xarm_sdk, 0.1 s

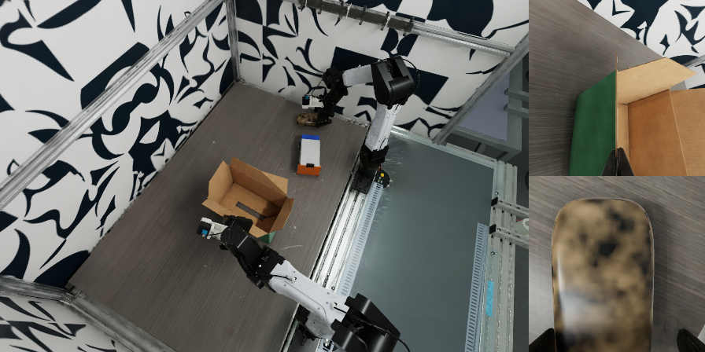R 282 -479 25, 32 12 -94, 41 -91 2, 90. L 357 170 175, 73 -49 -48, -8 -75 66, 3. Camera 127 384 944, 22 -45 -87, -90 -44 0
right.set_servo_cartesian([281.6, -479.3, 25.0, 178.8, -19.7, 24.3])
right.set_gripper_position(829)
left.set_servo_cartesian([357.5, 170.1, 174.9, 126.1, -35.8, 32.9])
left.set_gripper_position(24)

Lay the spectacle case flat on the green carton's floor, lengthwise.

right.set_servo_cartesian([278.1, -474.5, 20.0, 179.7, -19.1, 24.1])
right.set_gripper_position(835)
left.set_servo_cartesian([354.6, 165.7, 162.4, 119.6, -29.6, 34.3])
left.set_gripper_position(0)
